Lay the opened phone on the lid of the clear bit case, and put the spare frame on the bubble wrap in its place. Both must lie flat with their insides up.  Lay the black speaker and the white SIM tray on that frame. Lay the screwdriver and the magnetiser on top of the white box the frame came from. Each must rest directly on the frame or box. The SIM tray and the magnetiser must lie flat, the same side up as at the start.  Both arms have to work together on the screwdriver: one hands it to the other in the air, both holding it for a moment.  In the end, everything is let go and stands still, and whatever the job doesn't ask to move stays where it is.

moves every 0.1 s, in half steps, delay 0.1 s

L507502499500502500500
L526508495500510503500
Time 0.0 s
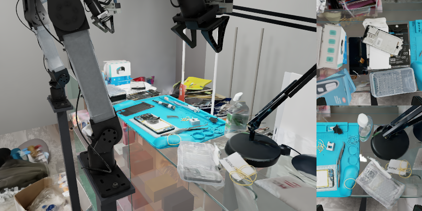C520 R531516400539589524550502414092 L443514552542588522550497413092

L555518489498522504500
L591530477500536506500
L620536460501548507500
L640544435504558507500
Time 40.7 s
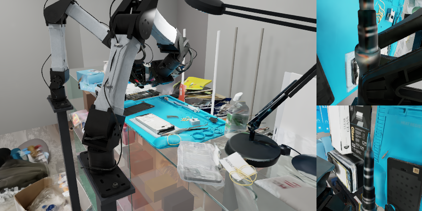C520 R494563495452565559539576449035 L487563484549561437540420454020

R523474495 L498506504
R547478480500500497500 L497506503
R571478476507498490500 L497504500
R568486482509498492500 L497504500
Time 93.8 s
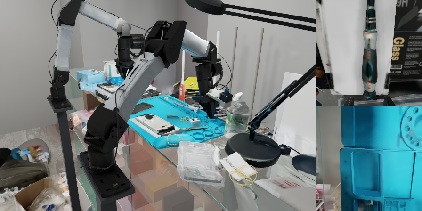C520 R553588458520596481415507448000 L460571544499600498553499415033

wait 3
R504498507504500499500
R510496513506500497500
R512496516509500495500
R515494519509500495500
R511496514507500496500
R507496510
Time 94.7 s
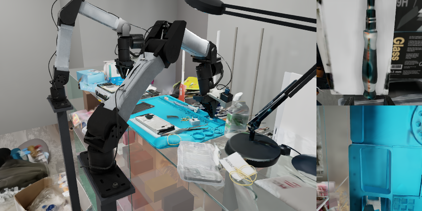C520 R554588459522596484415511448000 L460571544499600498553499415033

R508496509
R506500506
R506504506
R506506506
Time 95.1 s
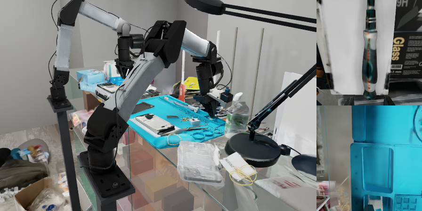C520 R554588460523596485415512449000 L460571544499600498553499415033

R503510503
R500510500
R500510500
R500510500
R501510499
R500510500
R500510500
R500510500
R501508499
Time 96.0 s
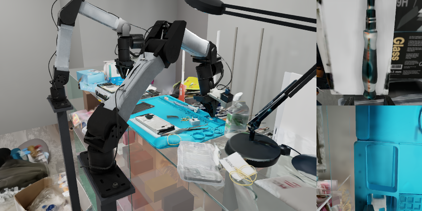C520 R555588461523596486415513449000 L460571544499600498553499415033

R500508497
R500506497
R500506500
hold
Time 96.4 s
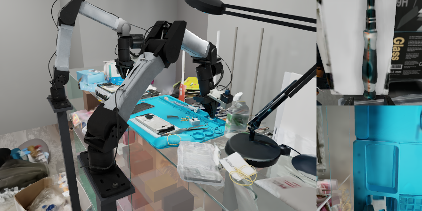C520 R555589461523596487415513448000 L459571544499600498553499415033

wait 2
R500500497
R497496497
R492498494497500503500
R488500490496500504500
R488498490496500504500
R489498491496500504500
R489498491
R490502493
R490506493
R490510493
R489514491
R489516491
R489520491
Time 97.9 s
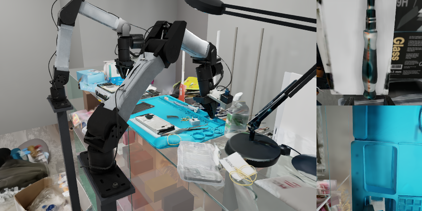C520 R554589460522596486415512448000 L459571544499600498553499415033

R489518491496500504500
R489518491496500504500
R489518491496500504500
R489518491494500506500
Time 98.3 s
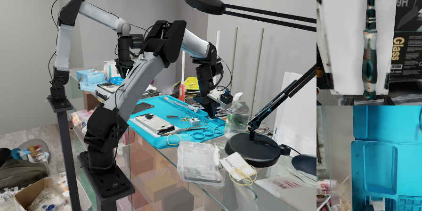C520 R554589461523596487415513449000 L459571544499600498553499415033

R489518491494500506500
R489518491496500504500
R489518491496500504500
R489518491494500506500
R489518491494500506500
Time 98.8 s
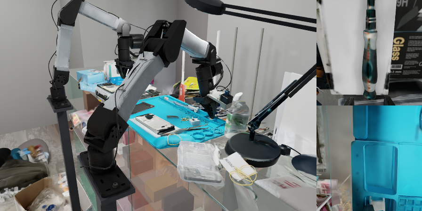C520 R554589461523596487415513449000 L459571544499600498553499415033

R492516494496500504500
R492516494496500504500
R492516494
R492516494
R492516494
R492516494
R492516494
R492516494
R492516494
R492516494
R492504494
R492492494
R490492493497502506500
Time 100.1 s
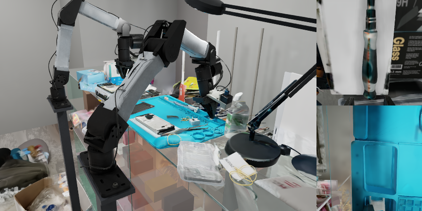C520 R554589460523596485415512448000 L459571544499600498553499415033

R492492497
R497492503
R498492504
R498498504
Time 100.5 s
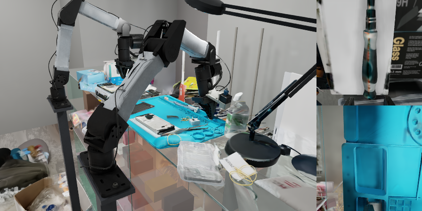C520 R553589459521596484415510448000 L459571544499600498553499415033

R498502504
R498508504
R498512504
R497516503
R497520503
R497520503
R496520501
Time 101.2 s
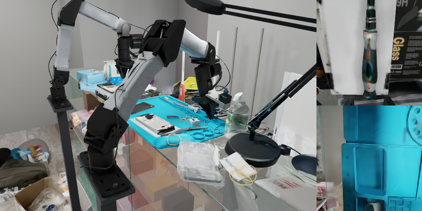C520 R553589459522596484415511448000 L459571544499600498553499415033

R496520501
R496520501
R496520501
R497520503
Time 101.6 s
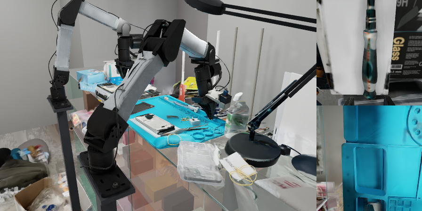C520 R553589459522596484415511448000 L459571544499600498553499415033

R497520503
R497520503
R497520503
R497520503
R497520503
R497520503
R497520503
R499506501
R500494500
R500494503500500508500
R501494504497500511500
R508496512503500509500
R510494516507500504500
R508494517508500503500
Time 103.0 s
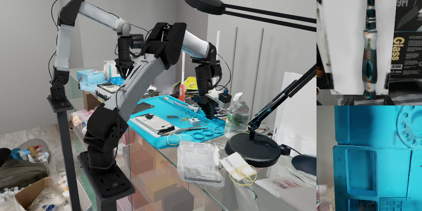C520 R551589457518596479415504448000 L459571544499600498553499415033

R508494517508500500500
R510494516508500500508
R510494516508500500508
R510494516508500500507
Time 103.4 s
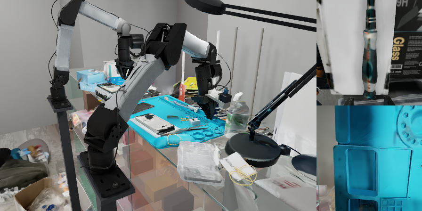C520 R552589458518596479415504448005 L459571544499600498553499415033

R507494510506500500500
R506494506
R506496503
R504496502
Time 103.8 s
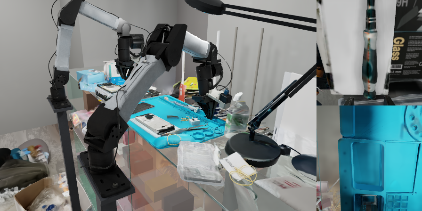C520 R552589459516597482415504448007 L459571544499600498553499415033

R504496502501500499507
R503496500500500497507
R501496499
R503496497
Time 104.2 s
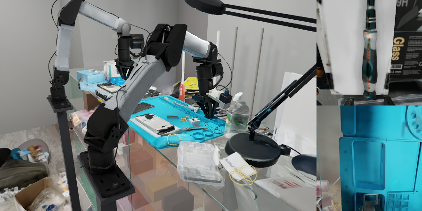C520 R552589460516597482415505448013 L459571544499600498553499415033

R503496497
R503496497
R503496497499500499505
R503496497499500499505
R501496499
hold
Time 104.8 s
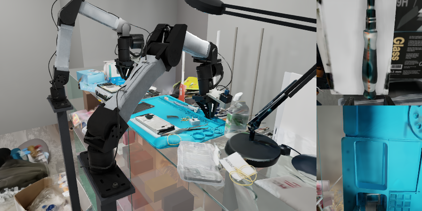C520 R552589460517597483415505448017 L459571544499600498553499415033

hold
hold
R501498499499500499505
R500498497499500499505
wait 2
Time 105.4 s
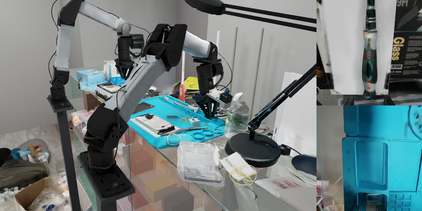C520 R552589460517597483415505448018 L459571544499600498553499415033

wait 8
R500498497500500500508
R500498497500500500508
R500498497500500500508
R500498497500500500508
R500498497500500500508
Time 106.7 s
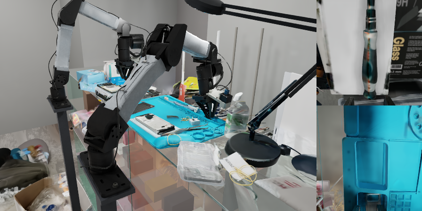C520 R552589460517597483415506448018 L459571544499600498553499415033

R500498497500500500508
R500498497500500500508
R500498497500502500508
R499498499499500501508
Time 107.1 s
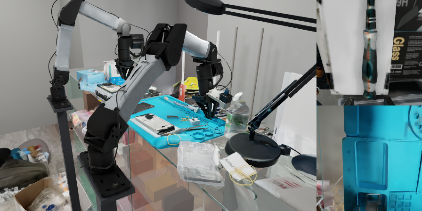C520 R552589460517597483415506448018 L459571544499600498553499415033

R499500499499500501496
R500502500
R504506502
R507512510
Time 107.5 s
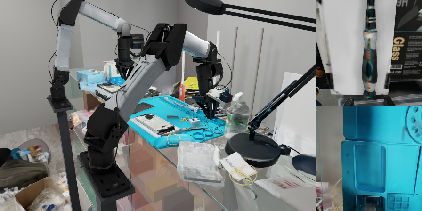C520 R552589459518597481415506447015 L459571544499600498553499415033

R507512513
R507514513
R507518516506500503500
R505520517506500503500
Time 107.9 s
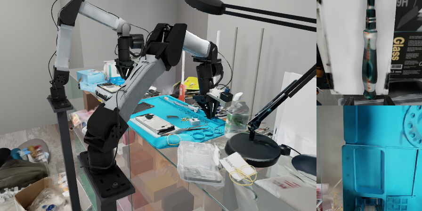C520 R553588458518596480415505448015 L459571544499600498553499415033

R505520517506500503500
R505520517506500503500
R507520519506500503500
R508520520506500503500
R509514519506500503500
R505512514506500503500
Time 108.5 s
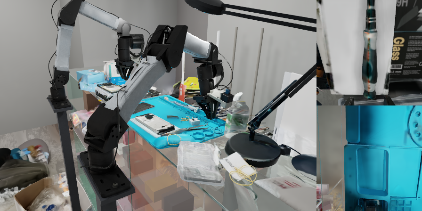C520 R553589459518596480415505447015 L459571544499600498553499415033

R504512513507502502500
R504512513507502502500
R503512511506502503500
R503512511506502503500
R504512513507502502500
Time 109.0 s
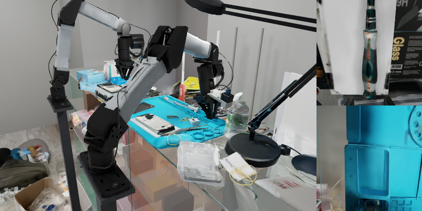C520 R553589459517596480415504447015 L459571544499600498553499415033

R503512511
R503510511
R503510511
R503510511
R503510511
R503510511
R503510511
R503510511
R503510511
R503510511
R503510511
R503510511
R503510511
R503510511
R503510511503500500495
R503510511503500500495
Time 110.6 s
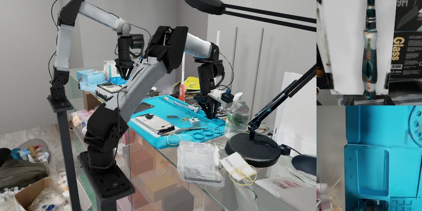C520 R553589459517597480415504447014 L459571544499600498553499415033

R501512510
R500510508
R498510507
R500510508
R498510507
R500510508
R498510507
R500510508
R500510508
R498510507
R498510507
R498510507
R498510507
R498510507
R498510507
R498510507
R498510507
R498510507
R498510507
R498510507
R498510507
R498510507
R498510507
R498510507
R498510507
R498510507
R498510507
R498510507
R498510507
R498510507
R498510507
R498510507
R498510507
R498510507
R498510507
R498510507
R498510507
R498510507
R498510507
R498510507
R498510507
R498510507
R498510507
R498510507
R498510507
R498510507
R498510507
R498510507
R498510507
R498510507
R498510507
R498510507
R498510507
R497500506
R494492506
R496492507
R496492507
R496492507
R496492507
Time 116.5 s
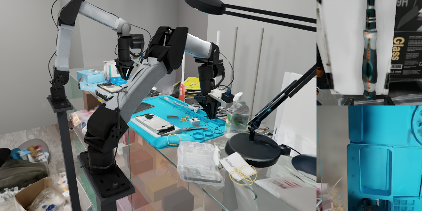C520 R554589459517597480415504448010 L459571544499600498553499415033

R494492506503500500505
R494492506503500500505
R494492506503500500507
R494492506504500499505
R496492504
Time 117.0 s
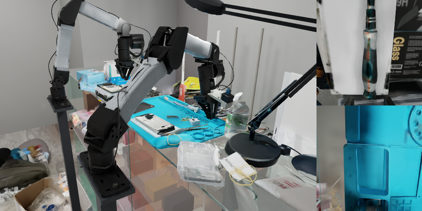C520 R553589459516597480415503448016 L459571544499600498553499415033

R496492504
R496492504
R496492504
R496492504
